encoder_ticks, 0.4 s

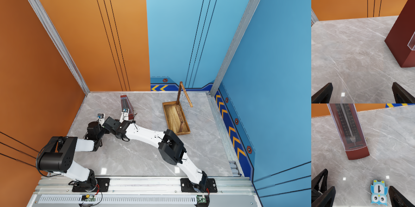R joints 64 128 114 -45 41 56, 334 129 141, 76 5 -65, -2 -99 -11, 83. L joints -2 90 21 43 -1 3, 382 300 61, 90 0 -44, -2 -100 -6, 93. Camera -125 -70 881, 64 1 -77, 0 -100 -1
2778,3502,3346,1537,2516,2687,83,2027,3075,2284,2542,2032,2082,93

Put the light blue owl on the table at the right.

2785,3567,3417,1361,2460,2786,82,2027,3075,2284,2542,2032,2082,93
